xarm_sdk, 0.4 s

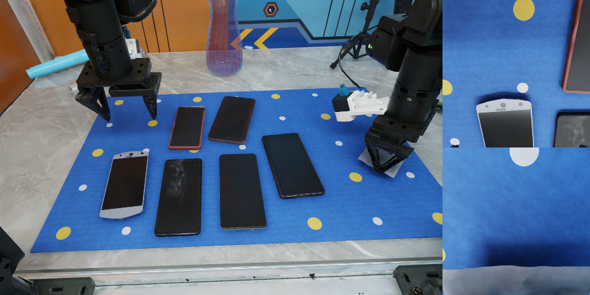R 224 -278 36, -5 -7 -100, 72 -70 1, 80. L 285 186 105, 8 0 -100, 0 -100 0, 81. Camera -108 26 392, 72 0 -70, -3 -100 -3
right.set_servo_cartesian([224.5, -277.7, 35.6, 179.5, 4.9, 45.8])
right.set_gripper_position(724)
left.set_servo_cartesian([284.7, 186.1, 104.9, -179.8, -4.4, 0.1])
left.set_gripper_position(738)

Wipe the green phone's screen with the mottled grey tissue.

right.set_servo_cartesian([221.0, -279.7, 19.3, 180.1, 6.0, 46.9])
right.set_gripper_position(606)
left.set_servo_cartesian([284.8, 186.0, 104.9, -179.8, -4.5, 0.1])
left.set_gripper_position(727)
